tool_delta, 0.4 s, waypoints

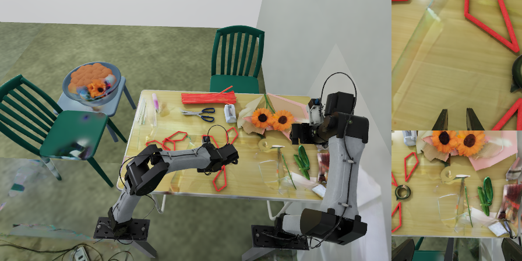R 378 668 438, 1 89 46, 100 0 -4, 92. L 39 923 467, -12 87 47, 99 6 14, 21. Camera 985, 0 82 57, 100 1 0

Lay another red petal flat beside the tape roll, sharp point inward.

R500500500 L590363548513517453501
